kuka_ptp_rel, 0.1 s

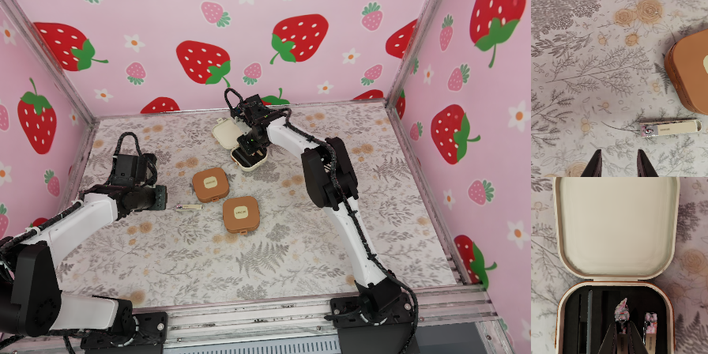R joints 27 143 121 -37 -5 -9, 536 -19 48, 43 32 -85, 59 -81 0, 10. L joints -12 82 46 -23 -3 -4, 331 244 90, 51 -6 -86, -11 -99 0, 28. Camera -136 -45 849, 56 -2 -83, -7 -100 -2

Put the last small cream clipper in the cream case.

R: PTP_REL {A1 -0.12, A2 -0.05, A3 -0.47, A4 0.48, A5 0.02, A6 -0.02}
R: GRIP(5.3)
L: GRIP(28.8)
